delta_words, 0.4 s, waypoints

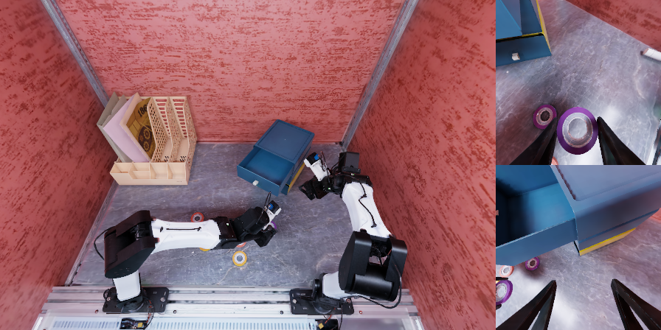R 228 696 484, -42 72 55, 81 2 59, 74. L 76 778 348, 58 69 44, 64 -5 -77, 51. Camera 881, 0 77 64, 100 0 0

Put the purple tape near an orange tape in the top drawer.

R right 0 open 1 L left 24 up 139 away 34 tipnear 4 cw 2 tipright 8 close 11
